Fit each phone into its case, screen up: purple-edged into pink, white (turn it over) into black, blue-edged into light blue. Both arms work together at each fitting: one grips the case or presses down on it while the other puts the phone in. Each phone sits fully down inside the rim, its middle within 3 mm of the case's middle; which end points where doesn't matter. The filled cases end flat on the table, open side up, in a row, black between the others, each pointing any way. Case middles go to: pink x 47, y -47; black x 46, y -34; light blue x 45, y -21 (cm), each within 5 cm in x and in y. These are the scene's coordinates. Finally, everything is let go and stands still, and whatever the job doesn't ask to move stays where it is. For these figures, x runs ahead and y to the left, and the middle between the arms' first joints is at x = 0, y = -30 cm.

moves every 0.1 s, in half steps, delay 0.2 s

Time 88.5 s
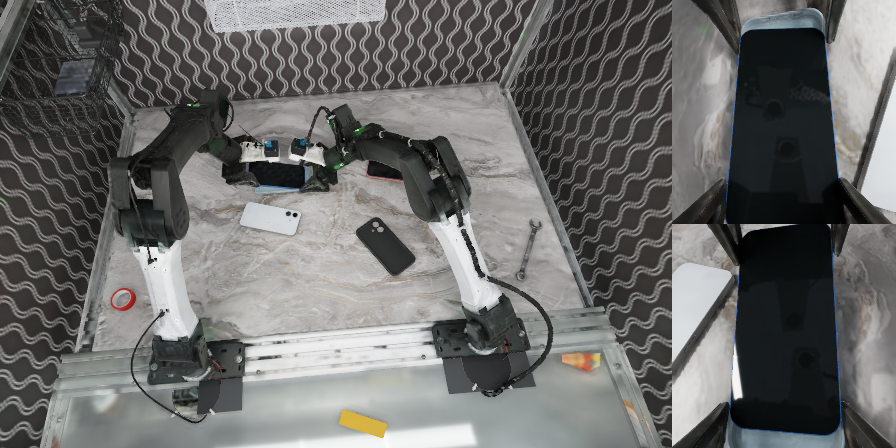C563 R472709393420560493493503600077 L447699391539591512502513401071

L500528498478494500500
L502528504482494499500
L502526502486494499500
L500524500488496499500
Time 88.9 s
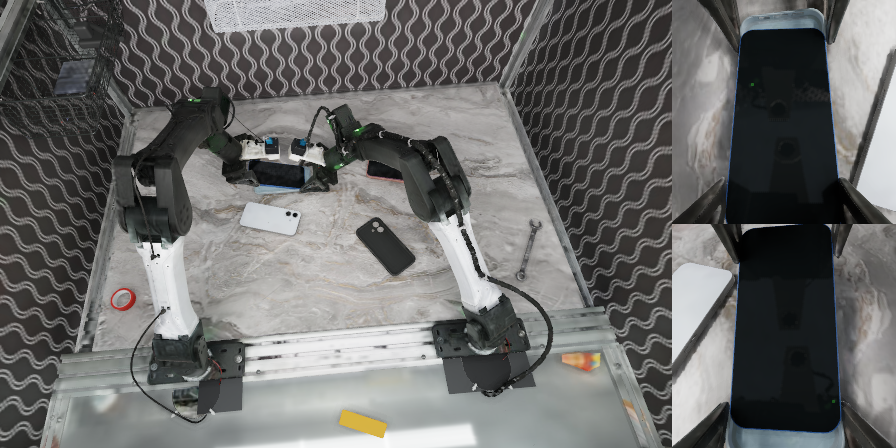C563 R472709393420560493493503600077 L447699391539592507504507400071

L500524500490496499500
L500524500490496499500
L502524502492498499500
L502524502492498499500
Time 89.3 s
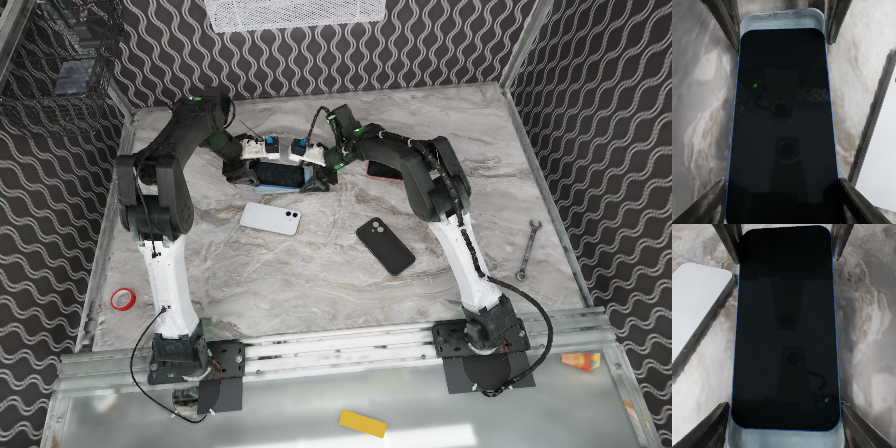C563 R472709393420560493493503600077 L447700391539592506505505400071

L500522502494498500500
L500520500
L502518500
L502512500
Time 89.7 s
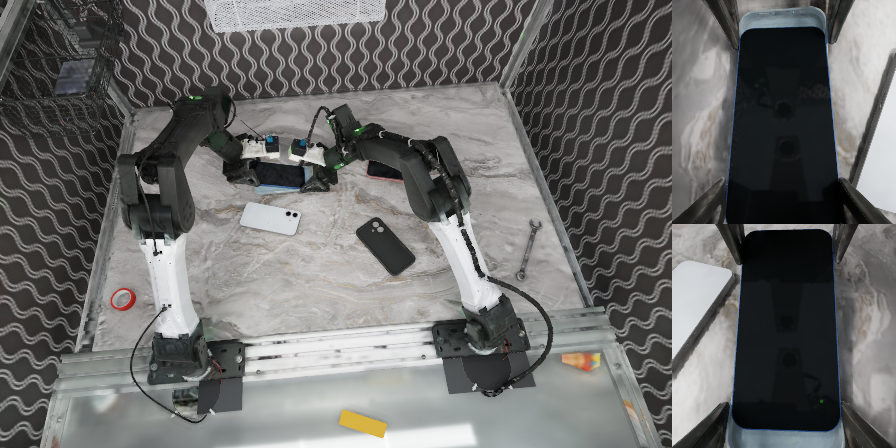C563 R472709393420560493492502600077 L447700391539592504506502400071

L502508500
hold
hold
hold
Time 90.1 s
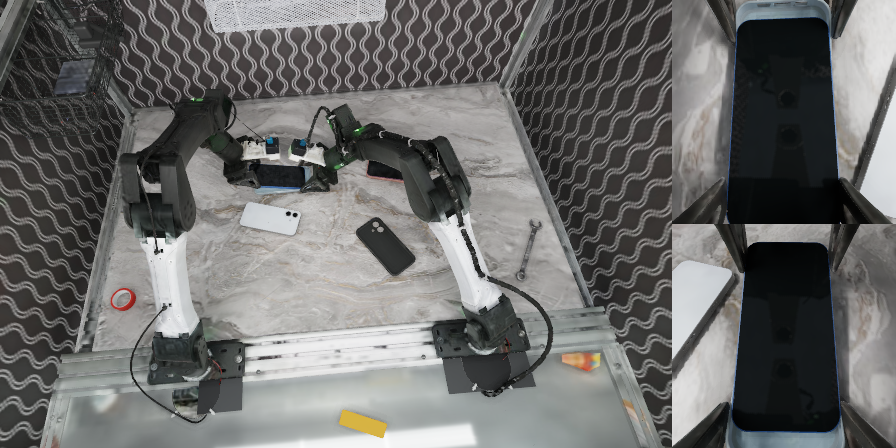C563 R472709393420560493492502600077 L447702391539592503507501400071

L504498502502502498490
L506498502502502496490
L508498503502502494490
L510500503503502490490
L510502503503500488490
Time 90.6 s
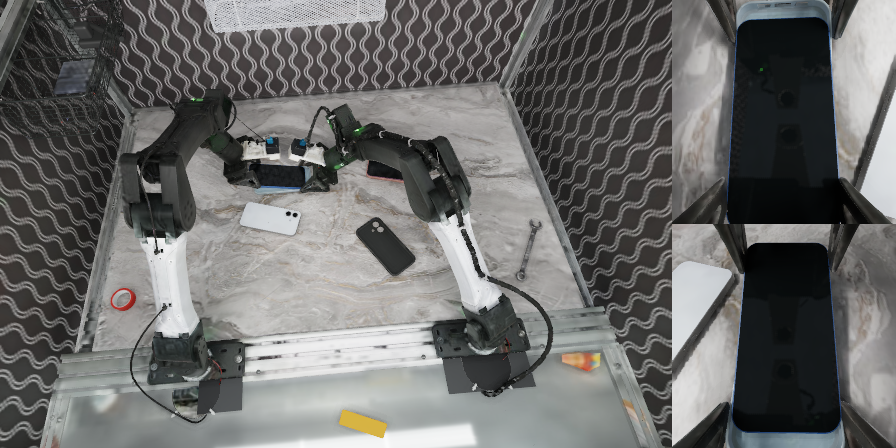C563 R472709393420560493493502600077 L447702391539592503507501400071

L512504503503500486490
L510504503503500486490
L508504501503500486490
L506504500503500486490
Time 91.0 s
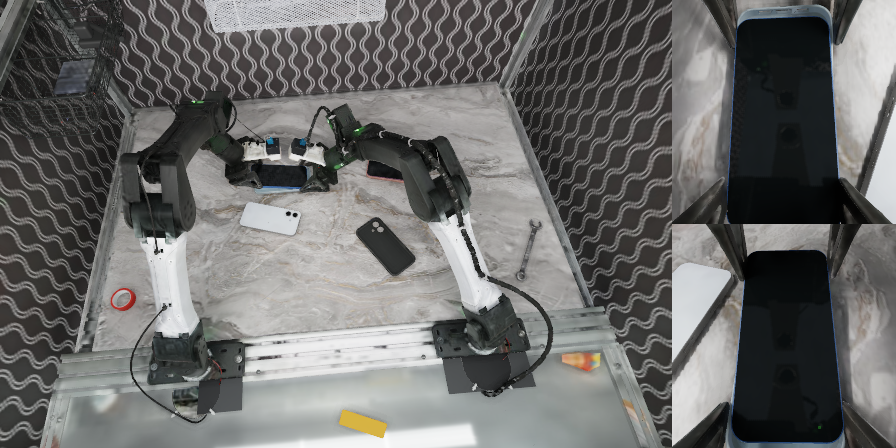C563 R472709393420560493493503600077 L448703392542591504506501400071

L506504498503500488490
L506504498503500490490
L506504498503500492490
L506502496502500494490
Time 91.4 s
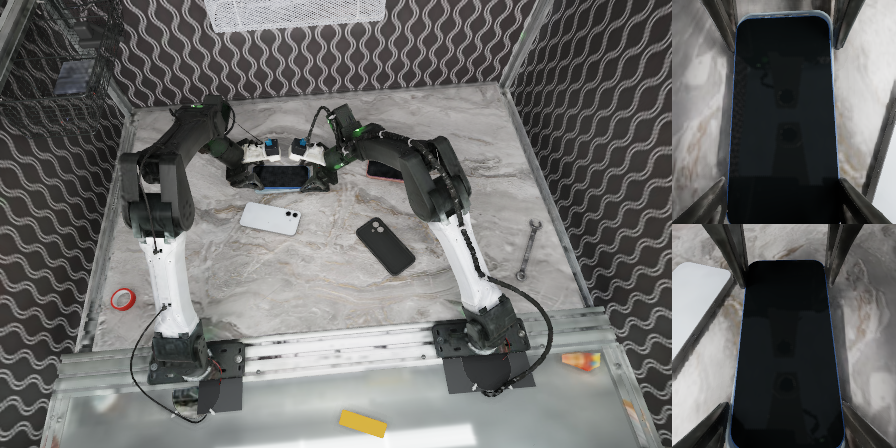C563 R472709393420560493493503600077 L449705392547588505507501400071

L506502496
L506500496
L504498496
L504496496
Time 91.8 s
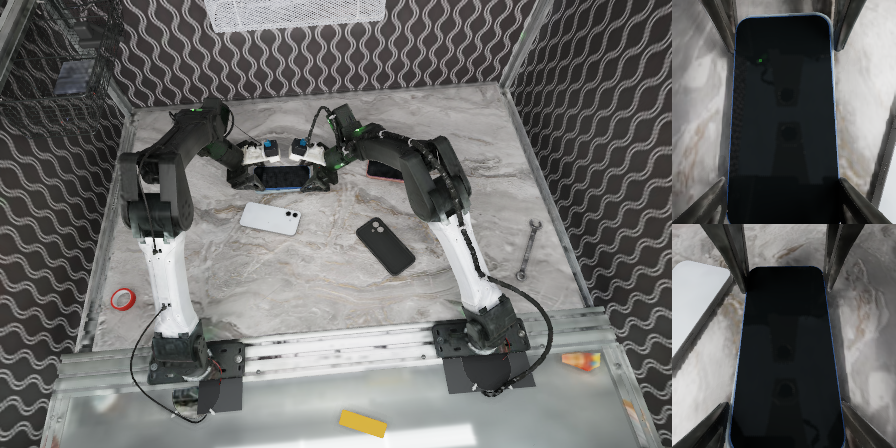C563 R472709393420560493493502600077 L449706392550587505508502400071

L504496496
L504496496
L502496496
L502496496
